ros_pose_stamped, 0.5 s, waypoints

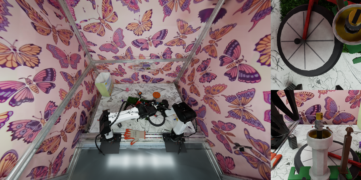R 241 -57 146, -7 100 -1, 100 7 1, 34. L 178 41 188, 47 18 -86, -27 -90 -34, 38. Camera -116 49 883, 64 1 -77, 0 -100 -2
right_pose: {position: {x: 0.2415, y: -0.0572, z: 0.1461}, orientation: {x: -0.484, y: -0.523, z: -0.482, w: 0.510}}
right_gripper: {position: 0.0341}
left_pose: {position: {x: 0.1776, y: 0.0409, z: 0.1876}, orientation: {x: -0.949, y: 0.175, z: -0.224, w: 0.135}}
left_gripper: {position: 0.0375}

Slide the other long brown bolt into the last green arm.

right_pose: {position: {x: 0.2415, y: -0.0572, z: 0.1461}, orientation: {x: -0.483, y: -0.523, z: -0.483, w: 0.510}}
right_gripper: {position: 0.0349}
left_pose: {position: {x: 0.2995, y: 0.1821, z: 0.1366}, orientation: {x: -0.894, y: 0.403, z: -0.018, w: 0.195}}
left_gripper: {position: 0.0380}
